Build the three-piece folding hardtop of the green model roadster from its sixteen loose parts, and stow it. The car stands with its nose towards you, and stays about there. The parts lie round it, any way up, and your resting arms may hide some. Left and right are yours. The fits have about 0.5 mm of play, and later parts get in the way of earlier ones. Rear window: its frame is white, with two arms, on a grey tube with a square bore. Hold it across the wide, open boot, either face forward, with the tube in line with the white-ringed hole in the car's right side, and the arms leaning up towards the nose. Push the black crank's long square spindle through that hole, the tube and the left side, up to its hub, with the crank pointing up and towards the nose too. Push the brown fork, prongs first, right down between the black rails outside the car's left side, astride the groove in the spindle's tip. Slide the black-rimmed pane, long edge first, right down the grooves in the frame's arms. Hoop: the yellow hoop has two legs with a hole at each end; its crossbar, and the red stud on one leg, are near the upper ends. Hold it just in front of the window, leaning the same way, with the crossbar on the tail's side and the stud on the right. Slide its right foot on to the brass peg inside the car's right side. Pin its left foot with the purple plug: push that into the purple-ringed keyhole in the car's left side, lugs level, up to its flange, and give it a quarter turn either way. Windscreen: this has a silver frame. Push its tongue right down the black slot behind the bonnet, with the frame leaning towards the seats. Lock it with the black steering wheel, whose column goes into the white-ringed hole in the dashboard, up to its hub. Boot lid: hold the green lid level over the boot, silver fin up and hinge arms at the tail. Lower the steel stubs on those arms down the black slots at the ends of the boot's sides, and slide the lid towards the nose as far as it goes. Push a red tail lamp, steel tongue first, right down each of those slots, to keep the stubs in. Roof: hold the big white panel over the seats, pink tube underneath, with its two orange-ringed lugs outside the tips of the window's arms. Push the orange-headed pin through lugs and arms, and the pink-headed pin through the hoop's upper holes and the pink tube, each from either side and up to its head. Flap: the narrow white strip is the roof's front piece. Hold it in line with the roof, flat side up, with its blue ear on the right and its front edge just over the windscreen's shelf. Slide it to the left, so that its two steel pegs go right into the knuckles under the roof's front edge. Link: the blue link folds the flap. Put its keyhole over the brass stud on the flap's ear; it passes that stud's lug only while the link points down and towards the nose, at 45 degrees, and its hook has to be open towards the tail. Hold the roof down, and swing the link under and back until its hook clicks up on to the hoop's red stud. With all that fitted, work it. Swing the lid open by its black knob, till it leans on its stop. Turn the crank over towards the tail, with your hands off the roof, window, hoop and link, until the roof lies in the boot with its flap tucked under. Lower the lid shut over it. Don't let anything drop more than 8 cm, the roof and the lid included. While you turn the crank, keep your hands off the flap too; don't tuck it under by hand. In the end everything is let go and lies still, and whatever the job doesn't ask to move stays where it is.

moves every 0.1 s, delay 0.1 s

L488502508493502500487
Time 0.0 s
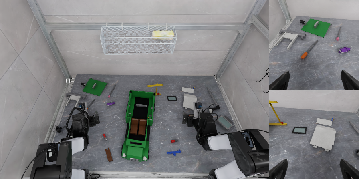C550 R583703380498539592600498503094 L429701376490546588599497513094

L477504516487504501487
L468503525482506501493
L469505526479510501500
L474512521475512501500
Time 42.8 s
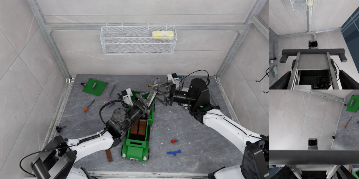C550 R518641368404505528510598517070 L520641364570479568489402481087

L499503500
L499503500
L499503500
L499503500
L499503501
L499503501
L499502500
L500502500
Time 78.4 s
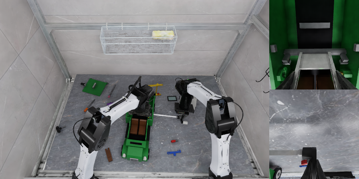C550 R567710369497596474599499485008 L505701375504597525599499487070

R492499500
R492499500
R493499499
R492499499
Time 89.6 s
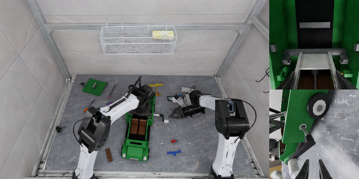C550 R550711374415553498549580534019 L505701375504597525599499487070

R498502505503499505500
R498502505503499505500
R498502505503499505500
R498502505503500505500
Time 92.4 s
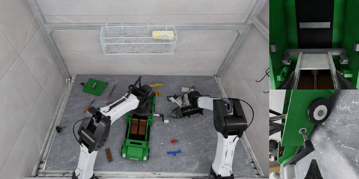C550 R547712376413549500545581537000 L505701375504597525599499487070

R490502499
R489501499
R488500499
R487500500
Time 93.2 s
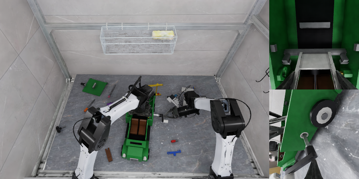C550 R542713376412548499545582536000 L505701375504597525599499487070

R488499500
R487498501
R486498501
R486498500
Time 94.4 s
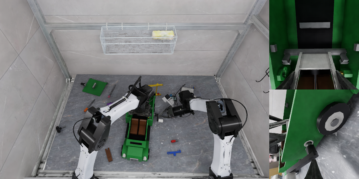C550 R534712376412547498544583535000 L505701375504597525599499487070

R488498501502499500500
R487496501503498501500
R484494501505496502500
R482492500505496503500
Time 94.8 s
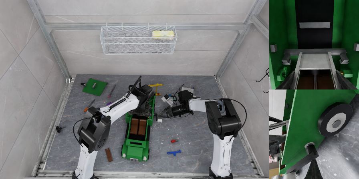C550 R534712376412547498544583534000 L505701375504597525599499487070

R484493500505496502500
R487493500504497502500
R489495501503497501500
R492497501503498500500
R492498501
R495499502502499499500
R498500502501500499500
R500502502501500498500
R500502502
R500502502
R500502502
R499502501
R499502501
R499502501
R499502501
R499502501
R500502502
R500502502
R500502502
R500502502
R500502502
R500502502
R500501502
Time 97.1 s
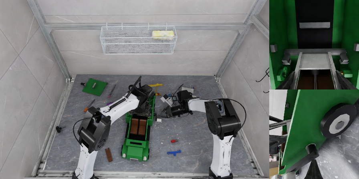C550 R533712376412547498544583536000 L505701375504597525599499487070

R500501502
R499500502
R499499502
R499499502
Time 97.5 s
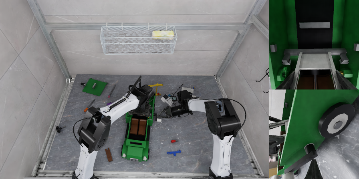C550 R533713377413548498545582536000 L505701375504597525599499487070

R499499502
R499499502
R499499502
R499498502
R499499501
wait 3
R499499500 L500500500500500500514
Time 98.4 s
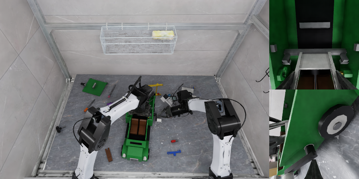C550 R533713377413549498545582536000 L505701375504597525599499487070

R500499500 L500500500500500500512
L500500500500500500511
hold
L501499500
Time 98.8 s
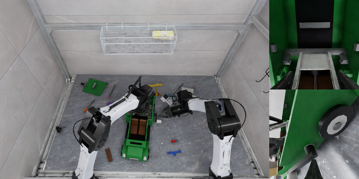C550 R533713377413549498545582536000 L505701375504597525599499487081

L501499499
L502491497
L501483495
L500476493
L498472491
L497471488
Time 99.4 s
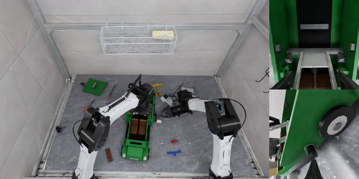C550 R533713377413549498545582536000 L505696375504597526599499487081

L498471487
L491474477500498501500
L483476467501495501500
L476479460501492502500
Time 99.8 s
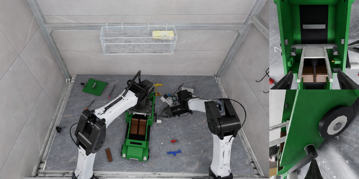C550 R533713377413549498545582536000 L504687372506596528599498488081

L473487458501490503500
L473496459502489503500
L471504458501488504500
L479505471501491503500
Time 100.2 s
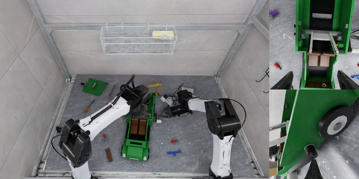C550 R533713377413549498545582536000 L496683358502595530600499497081

L480504474502490502500
L478508472503489502500
L473511463503488503500
L481507473503491502500
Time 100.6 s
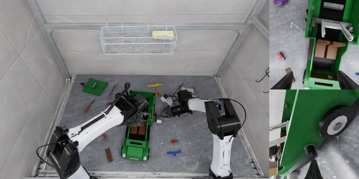C550 R533713377413549498545582536000 L489684348499595532600500505081

L481508476504490501500
L479513474503490502500
L473519465503489503500
L480513475502491502500
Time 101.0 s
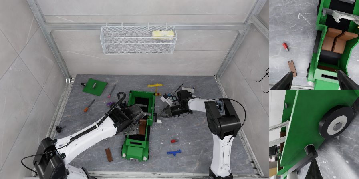C550 R533713377413549498545582536000 L484686339497594535599499512081

L480514477503490502500
L479518476503489503500
L473524467503489504500
L479518476503491503500
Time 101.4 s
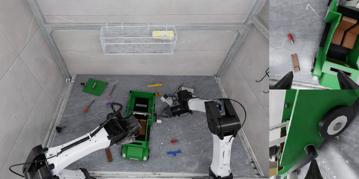C550 R533713377413549498545582536000 L479690330494593537598498520081

L478518478503490503500
L477522477503489503500
L474527471503490504500
L478521478503491504500
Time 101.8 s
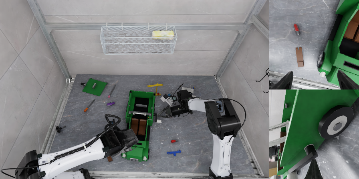C550 R533713377413549498545582536000 L474696322492592539597497526081

L481517484503491503500
L482517487503491504500
L481518486502493504500
L482516488502494504500
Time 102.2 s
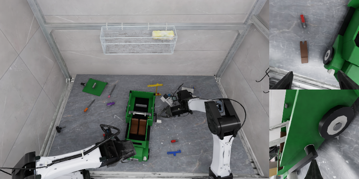C550 R533713377413549498545582536000 L471701317490591540595496532081

L485512491502495504500
L487511494502496504500
L487512495502497505500
L486512495502497505500
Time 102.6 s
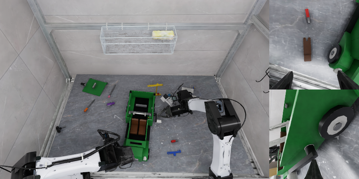C550 R533713377413549498545582536000 L469703315489591541593495535081

L487512495501497505500
L488511495501498504500
L488510496501498504500
L489508497501499505500
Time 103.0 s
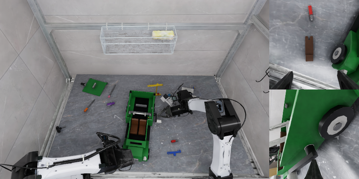C550 R533713377413549498545582536000 L468706313489591541593495537081

L490505498501499505500
L490505498501500505500
L490504498501500506500
L489505499501500506500
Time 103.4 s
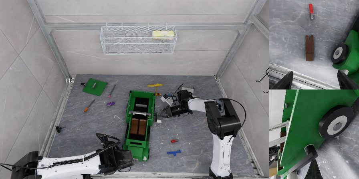C550 R533713377413549498545582536000 L469706313489591541593494537081

L489505499501500506500
L489505499501500506500
L489505499501500506500
L488505499501500506500
L488505499501500506500
L488505499500500506500
L488504499500500506500
L489504499500500506500
L489504498500500506500
L489504498500500506500
L489504498500500506500
L489504499500500506500
L489504499500500506500
L488504499500500506500
L489504498500500506500
L489504498500500506500
L489504498500500506500
L489504499500500506500
L489504499500500506500
L489504499500500506500
L488512500501500506466
L486519502501499506466
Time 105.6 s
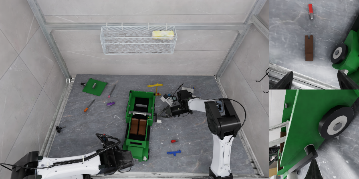C550 R533713377413549498545582536000 L468706313489590541593495537065

L489517502501499505482
L495515504
L498514506
L497515505
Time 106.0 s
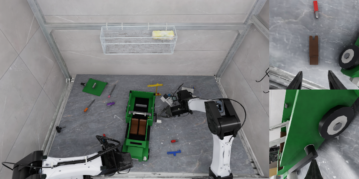C550 R533713377413549498545582536000 L466712313486590541592497539048

L498511504
L499509504
L498509504
L495511503
